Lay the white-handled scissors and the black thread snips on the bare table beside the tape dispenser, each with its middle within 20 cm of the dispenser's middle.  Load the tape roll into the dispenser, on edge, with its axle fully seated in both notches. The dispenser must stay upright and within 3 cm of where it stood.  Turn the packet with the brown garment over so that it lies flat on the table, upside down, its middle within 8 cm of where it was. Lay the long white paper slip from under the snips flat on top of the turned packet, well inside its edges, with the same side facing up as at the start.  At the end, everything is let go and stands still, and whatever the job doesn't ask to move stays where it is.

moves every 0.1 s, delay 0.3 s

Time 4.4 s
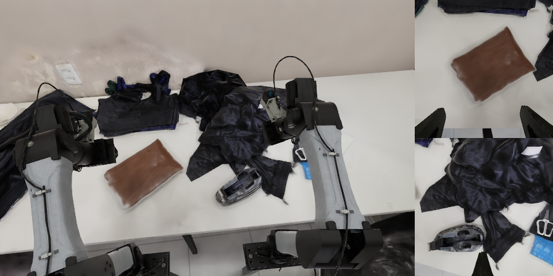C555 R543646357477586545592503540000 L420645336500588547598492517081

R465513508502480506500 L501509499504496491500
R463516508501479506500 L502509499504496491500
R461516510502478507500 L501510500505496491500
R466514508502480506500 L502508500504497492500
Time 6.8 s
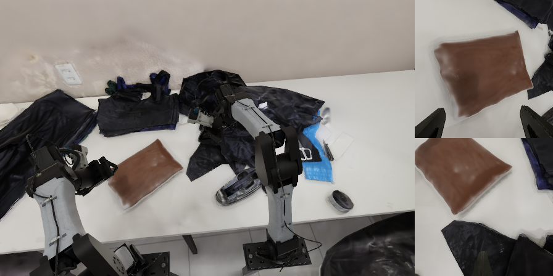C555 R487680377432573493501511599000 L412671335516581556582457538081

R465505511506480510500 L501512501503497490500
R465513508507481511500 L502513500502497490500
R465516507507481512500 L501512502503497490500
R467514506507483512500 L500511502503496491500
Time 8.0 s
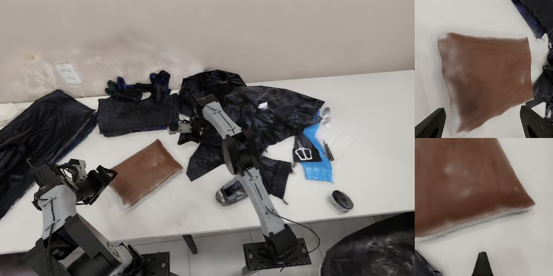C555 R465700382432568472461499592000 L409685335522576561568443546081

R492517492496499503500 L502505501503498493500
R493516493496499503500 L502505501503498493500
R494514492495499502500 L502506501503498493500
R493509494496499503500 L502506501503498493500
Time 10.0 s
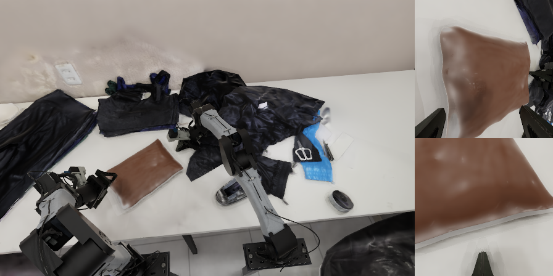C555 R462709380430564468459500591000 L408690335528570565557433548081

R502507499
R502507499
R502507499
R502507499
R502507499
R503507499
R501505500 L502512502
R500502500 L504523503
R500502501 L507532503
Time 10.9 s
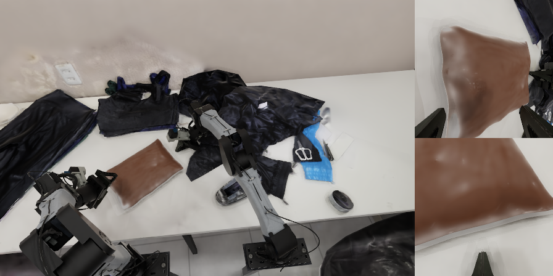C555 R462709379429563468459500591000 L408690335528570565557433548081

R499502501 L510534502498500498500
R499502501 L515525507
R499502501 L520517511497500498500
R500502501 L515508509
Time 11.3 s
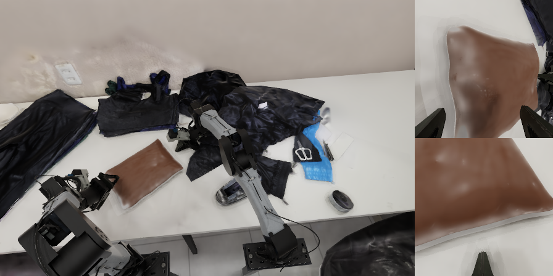C555 R462709379429563468459501591000 L408699336526569567558433547081

R499502501 L514505508497498499500
R499502501 L514503509
R500502501 L516502510
R501502501 L513502506497499499500
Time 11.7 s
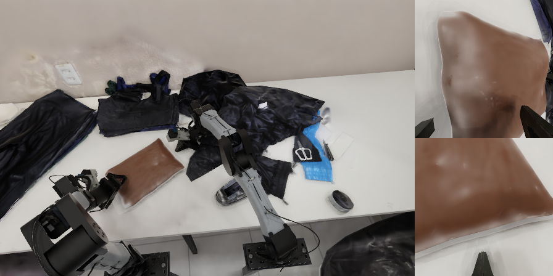C555 R461709379429563468459501591000 L412703339527569567558433546081

R501502501 L511502504497499499500
R501502501 L510502504
R501502501 L512502505
R501502501 L514502505
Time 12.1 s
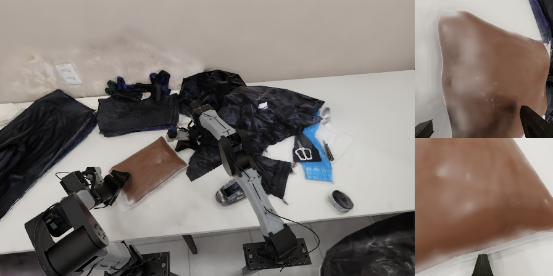C555 R461709379429563468459501591000 L415703342527570567557433547081

R501502501 L516502506
R501502501 L518502505499502498500
R501502501 L518501504500503497500
R501502501 L518501503500504496500
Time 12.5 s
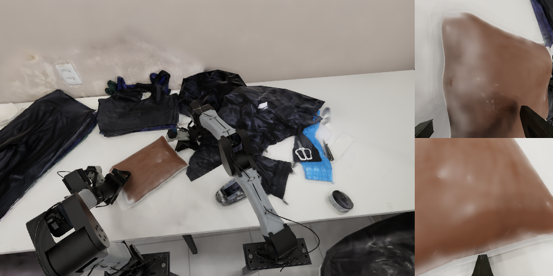C555 R461709379429563468459501591000 L415703343523571566558435550081

R501502501 L518501502500505495500
R501502501 L519501502500505495500
R501502501 L519501502500505496500
R501502501 L519501502500505496500
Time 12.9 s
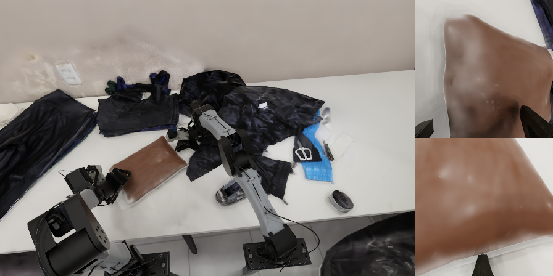C555 R461709379429563468459501591000 L415703343521572566558436551081

R501502501 L518501502500505495500
R501502501 L519501502500505495500
R501502501 L519501502500505495500
R501502501 L518501502500505495500
R501502501 L519501502500505495500
R501502501 L519501502500505495500
R501502501 L518501502500505495500
R501502501 L512494502500505496500
R501502501 L505488503500504496500
R501502501 L506476506502503498500
R501502501 L506465508505501501500
R501502501 L506454512508500504500
R501502501 L505446518510499506500
R501502501 L507444521509499506500
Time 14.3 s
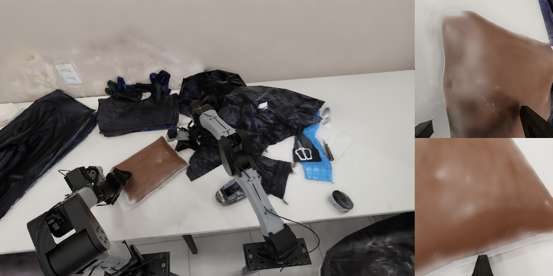C555 R461709379429563468459501591000 L416703341524574563555437554081

R501502501 L509444522509499505500
R501502501 L513444523510499505500
R501502501 L517444524511500504500
R501502501 L521445525510500503500
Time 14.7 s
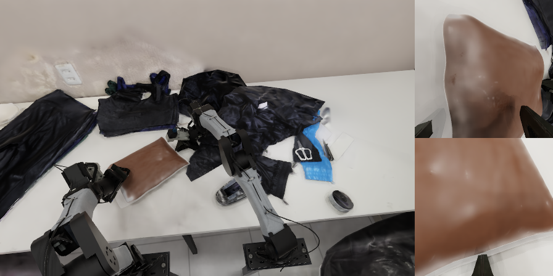C555 R461709379429563468459501591000 L417694342517575564557440556081

R501502501 L526445525510501501500
R501502501 L531448526510502500500
R501502501 L536449527511503499500
R501502501 L542453528510504497500
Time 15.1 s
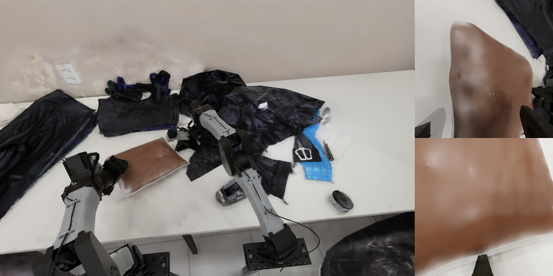C555 R461709379429563468459501591000 L417682346504575566560445559081

L547457528510504496500
R499502499 L547466524508506494500
R498502497 L546475520507507491500
R497502497 L545481517506509489500
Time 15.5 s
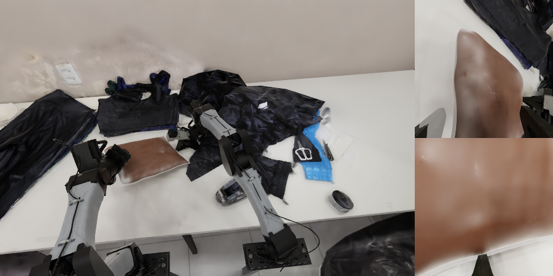C555 R462709380430564469460501592000 L419673351494573568562449560081

R497502496 L546485516505511488500
R497501497 L547486516505512488500
R497502496 L549488517505513488500
R497502497 L550489517504513487500
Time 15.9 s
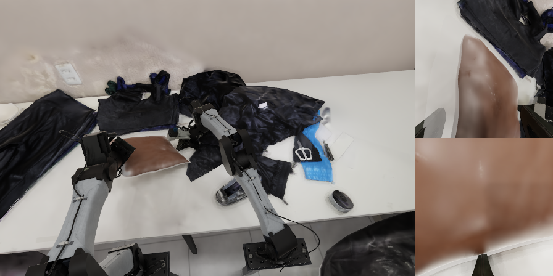C555 R462709381430564469460501592000 L421668354485570570562452562081

R497502496 L549491515503514486500
R497501496 L549493513503515485500
R497502496 L549496511503516485500
R497502496 L548497510502516485500
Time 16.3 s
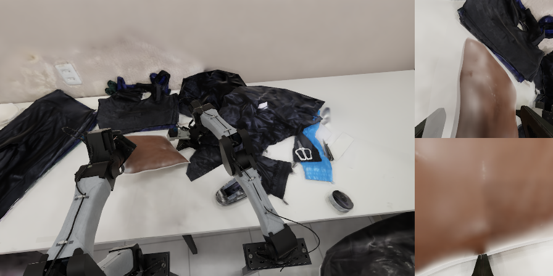C555 R462709381430564469460501592000 L421666356480568571562453563081

R497502496 L548497510502516485500
R497502496 L548497510502516484500
R497502496 L548497510502516484500
R497501496 L548497510502516485500
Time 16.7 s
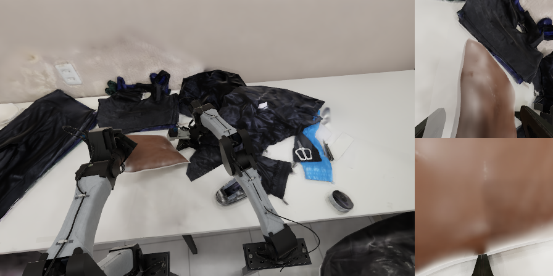C555 R462709381430564469460501592000 L421665357480568571561453563081

R497502496 L548497510502516485500
R497502496 L548497510502516485500
R497502496 L548497510502516485500
R497502496 L548497510502517485500
R497502496 L548497510502517484500
R497502496 L500500500500500500500
R497502496
R497502496 L503500501
R497501496 L505500501
R497502496 L505500501
R497502496 L506500501
R497502496 L507501502497504498500
R497502496 L508503503493505498500
R497502496 L509501505491507497500
R497502496 L512493511493509496500
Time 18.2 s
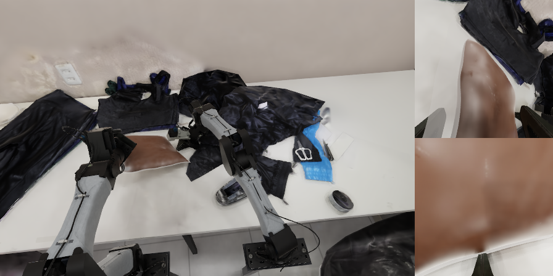C555 R462709381430564469460501592000 L421666356479569570561453564081

R497502496 L513487513495511495500
R497502496 L514486513496512494500
R497502496 L513486513496512494500
R497501496 L513487512495512494500
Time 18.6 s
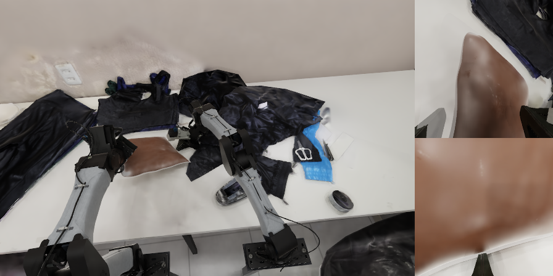C555 R462709381430564469460501592000 L420671354481580557562464570081

R497501496 L513487512495512494500
R497502496 L512487512496511494500
R497502496 L512487512496511494500
R497502496 L512488512495511494500
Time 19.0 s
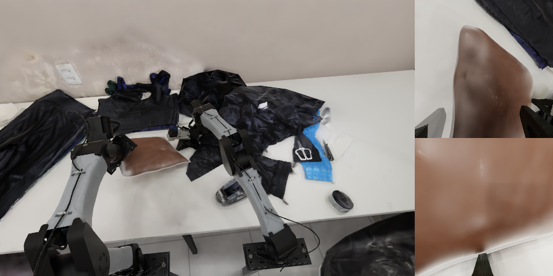C555 R462709381430564469460501592000 L421671354488586549564469570081

R497502496 L510488512499509495500
R497502496 L509488512503507496500
R497502496 L510487511505506497500
R497501496 L510487510505505497500
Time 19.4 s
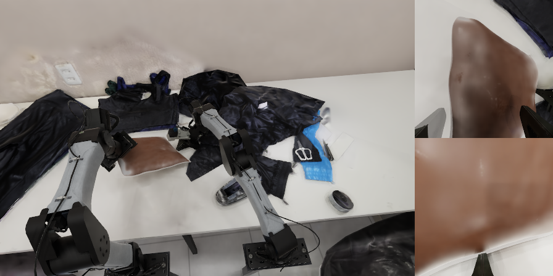C555 R462709381430564469460501592000 L422671355494592539568476569081

R497502496 L510487510504504497500
R497502496 L510487510504504496500
R497502496 L509490508504504497500
R497502496 L508496504502503497500
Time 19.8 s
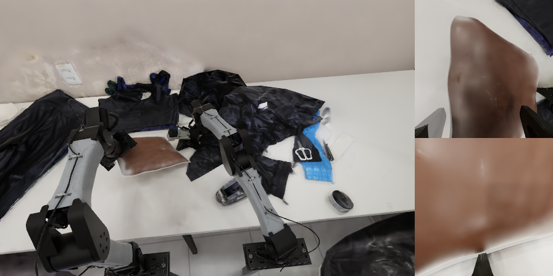C555 R462709381430564469460501592000 L422671355495592539569475568081

R497502496 L507500502501502498500
R497501496 L506500502
R497502496 L506500502
R497502496 L505500502
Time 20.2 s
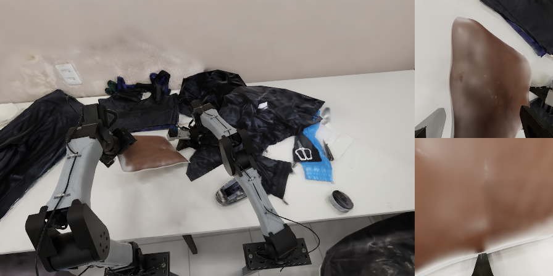C555 R462709381430564469460501592000 L422668357497591542570472566081

R497502496 L505500502
R497502496 L505500501
R497502496 L505500501
R497502496 L505500501
R497502496 L504500501
R497502496 L504500501
R497502496 L504500501
R497502496 L504500501
R497501496 L504500501
R497502496 L504500501
R497502496 L506500502502501498500
R497502496 L509500503504501497500
R497501496 L511498502507502496500
R497502496 L514498498508502494500
R497502496 L516499494508502492500
R497502496 L515500493509501492500
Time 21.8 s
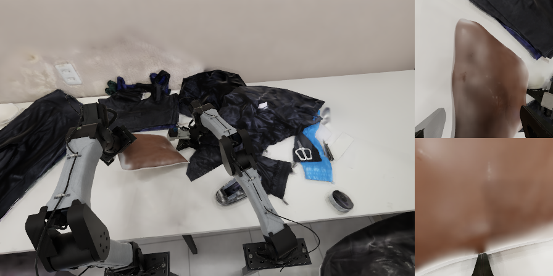C555 R462709381430564469460501592000 L422666360496588548571469563081

R497501496 L510500492509500493500
R497502496 L501497490509497496500
R497502496 L496495490510495498500
R497502496 L493496490510493499500
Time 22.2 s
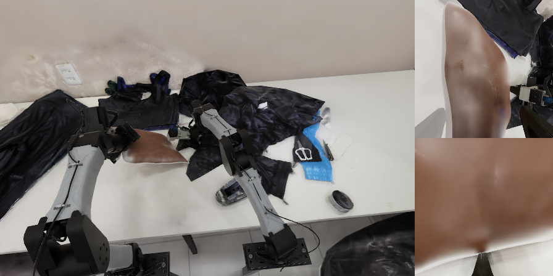C555 R462709381430564469460501592000 L429664362507581559571455554081

R497502496 L490499489508492499500
R497502496 L488501490507492500500
R497502496 L485503491503491502500
R498501497 L481503492500490503500
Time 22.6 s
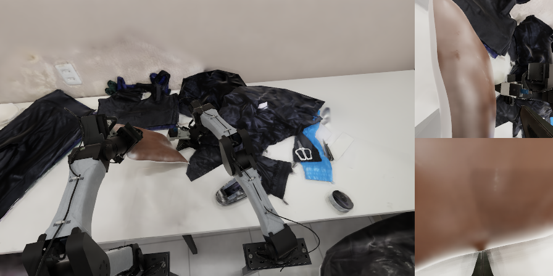C555 R462709381430564469460501592000 L434660362516568571568440542081

R498502497 L479504492499490504500
R498502497 L479505493499490505500
R498502497 L478505492498490505500
R499502497 L478506493498489506500
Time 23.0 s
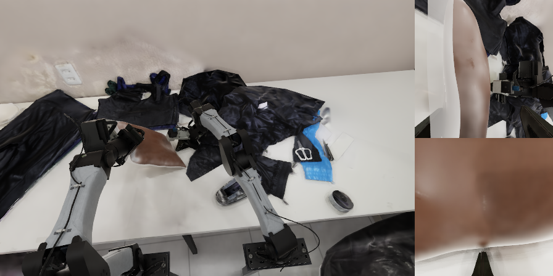C555 R462709380430564469460501592000 L436660362519565574567436539081

R499502497 L479505494498490506500
R499502497 L480504496498491506500
R499502497 L482502498499492505500
R498502498 L486501499499494504500
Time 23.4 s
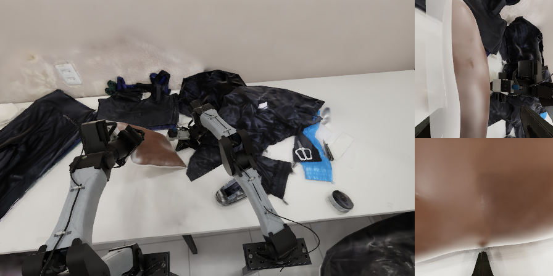C555 R462709380430564469460501592000 L436660361519565574566436539081

R498502497 L490501499500496503500
R499502498 L494500500500498502500
R499502498 L498500500
R499502498
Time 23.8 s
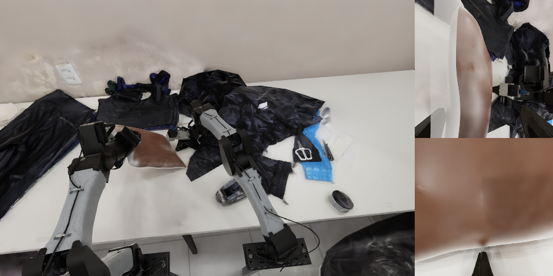C555 R462709380430564469460501592000 L432661360512566574566439544081

R499502498
R499502498
R499501498 L503502502
R499502498 L504504503
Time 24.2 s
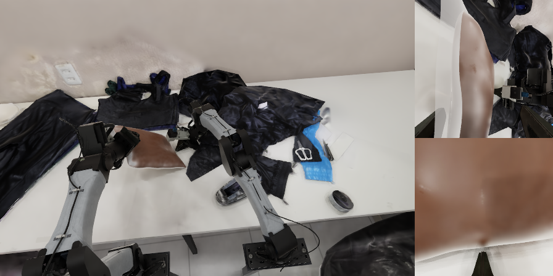C555 R462709380430564469460501592000 L431661360510567574566440545081

R499502498 L504505502
R499502498 L505507502
R499502498 L507508503
R499502498 L508507503
R499501498 L509506502
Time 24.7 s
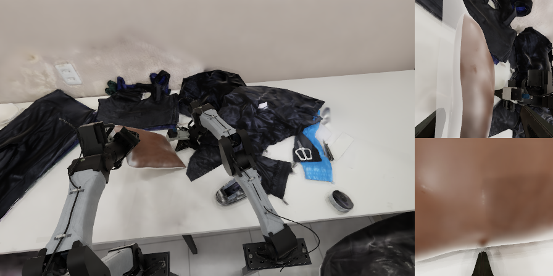C555 R462709380430564469460501592000 L430662360509566575566440546081

R499502498 L509506502
R499501498 L509506502
R499501498 L509505502
R499502498 L509505501499502498500
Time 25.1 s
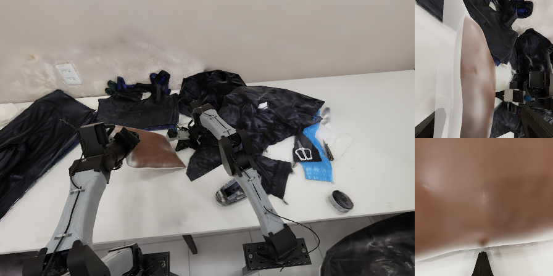C555 R462709380430564469460501592000 L430662360507566575566441546081

R499502498 L508506501
R499501498 L506505501
R499502498 L504504501
R499502498 L502503500
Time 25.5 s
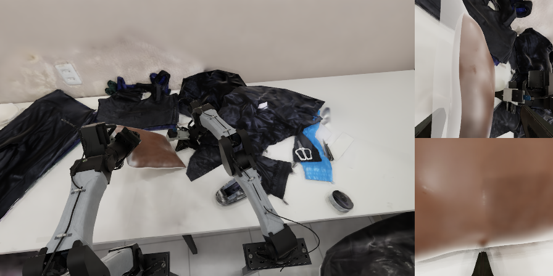C555 R462709380430564469460501592000 L431662361508566575566440545081

R499502498 L501502500
R499502498
R499502498
R499502498
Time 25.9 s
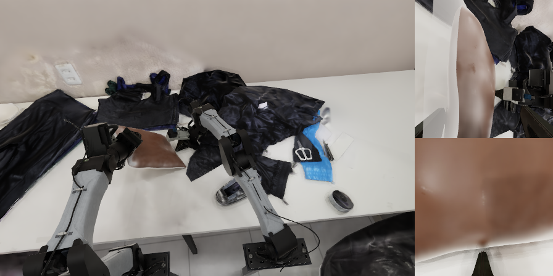C555 R462709380430564469460501592000 L432663361509566574566440545081

R499502498
R499502498
R499502498
R499502498
R499502498 L500500500500500500460
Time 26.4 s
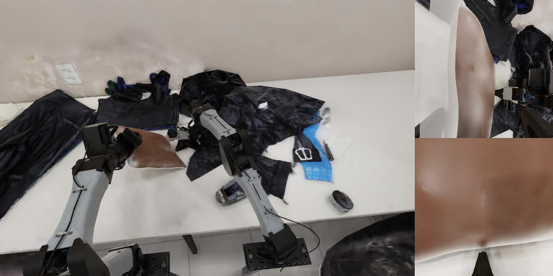C555 R462709380430564469460501592000 L432663361510566574566440545081

R499502498 L500500500500500500460
R499501498 L500500500500500500460
R499501498 L499500500500500501460
R499502498 L499500500500500501462
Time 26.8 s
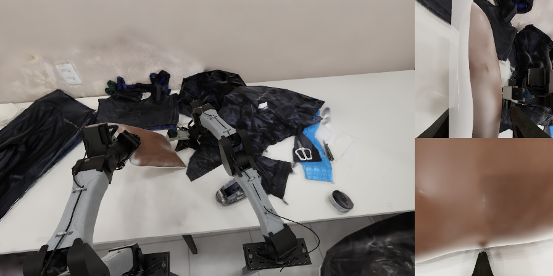C555 R462709380430564469460501592000 L432663361510566574566439545045

R499502498 L499499500500500501462
R499502498 L499499500500500501462
R499502498
R499501498
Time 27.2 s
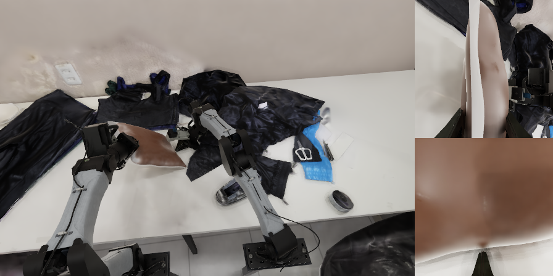C555 R462709380430564469460501592000 L432663361510566574566440545039

R499501498
R499502498
R499497498
R499494498
R501484500 L498482500496501507490
R504474502 L496464500492501513490
R509462509503500504500 L499461504492502517490
R514449518509501508500 L499466509495501519490
R517436524512501512500 L498469511497500519490
R514434523512501513500 L495473509500498516490
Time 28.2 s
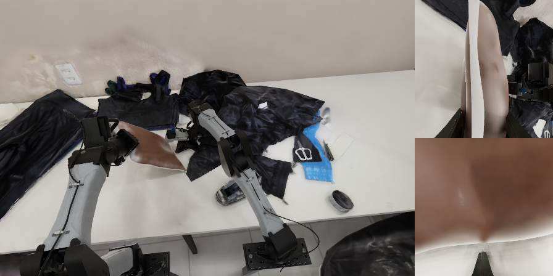C555 R463709377435567464459508591000 L434658359509575566571449549039

R518424528515503514500 L494475509501498516490
R514434523512503513500 L492478508502497512490
R518424520512504513500 L494476508501498513490
R513425518513503513500 L493478507503498510490
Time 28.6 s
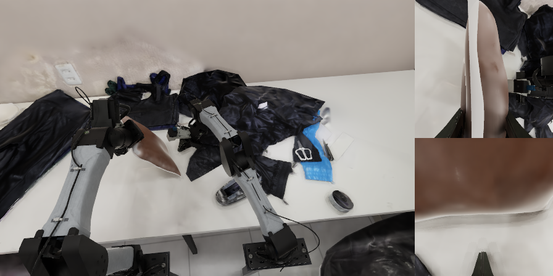C555 R466706379435568466458506591000 L437654361500581559579464549038

R510427517513503513500 L493480506504498508490
R515423518513504513500 L495478507503498510490
R513431515511503512500 L496478506503498509490
R513435515511503512500 L496479507504498508490
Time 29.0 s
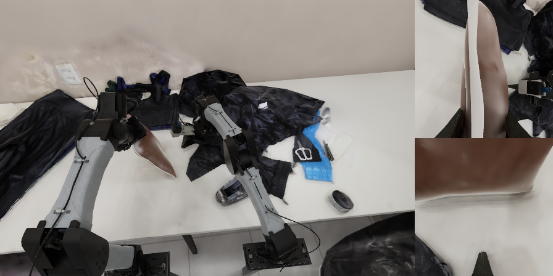C555 R469702381434568467460505591000 L437652362495583556582471550038

R521429515510506510500 L494479506503498510490
R518430513510505509500 L494480505503498509490
R515432513510505510500 L494481506505498507490
R521429514509507508500 L494481505503499510490
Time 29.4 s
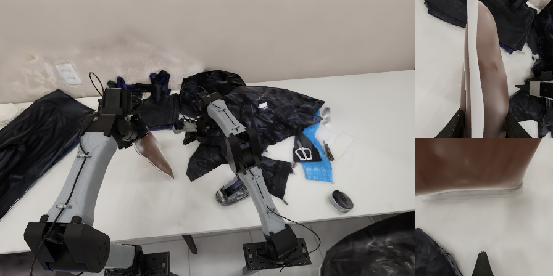C555 R472698382433568470461503592000 L438651362490585552584479550038

R530425513507509506500 L495480504500499514490
R527428514508509507500 L495480505502499512490
R518430518512507509500 L492482506504498509490
R510435513512505510500 L490482505505497507490
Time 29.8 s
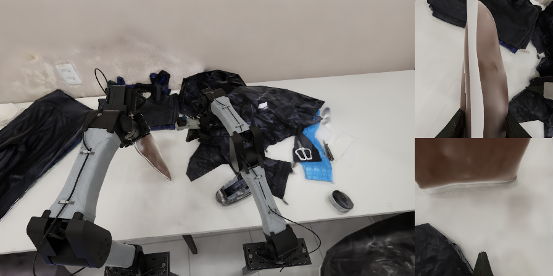C555 R477694382435569470464507593000 L439651362485586549586487549038

R520435510509509506500 L492482504503499511490
R533432508505513503500 L494483503500500516490
R529433508506512504500 L494483503501500514490
R530435510507512504500 L492483504502499514490
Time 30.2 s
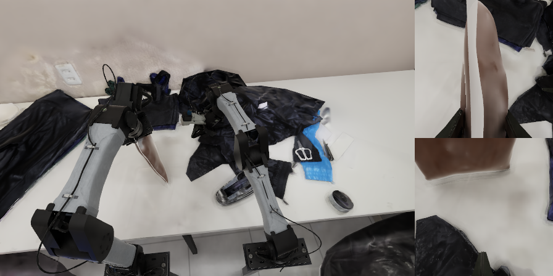C555 R481690384434570473468506595000 L439651363482586547587492549038

R534440506504514502500 L491487502500499517490
R542442502502517499500 L492491501498500521490
R540443503503516500500 L492491502499500520490
R543441503504517499500 L490495500499500522490
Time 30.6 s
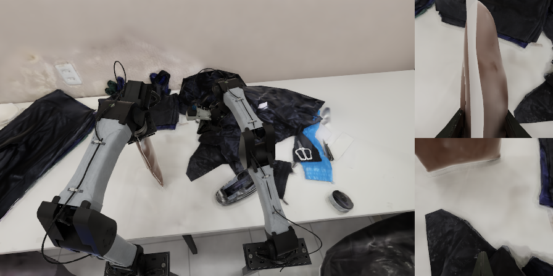C555 R489684385437574478478510597000 L441651362473586543589505545038

R545443501503518498500 L489498498497500524490
R538447499503516499500 L489498498498500522490
R541448500505518499500 L490502498498500522490
R544448499505519498500 L491507497497499524490
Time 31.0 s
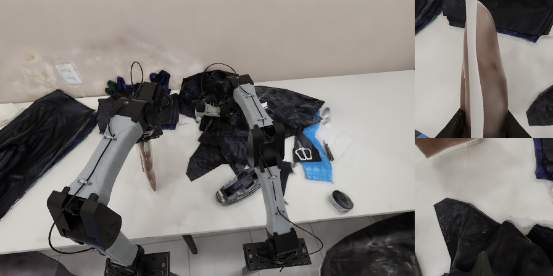C555 R501680385442579482493517598000 L443653361462584539589522540038

R542448499506518499500 L491508496496499523490
R545449500507519498500 L492513496496499524490
R547452498507520498500 L493517496496499525490
R541455498507518498500 L493517496497498523490
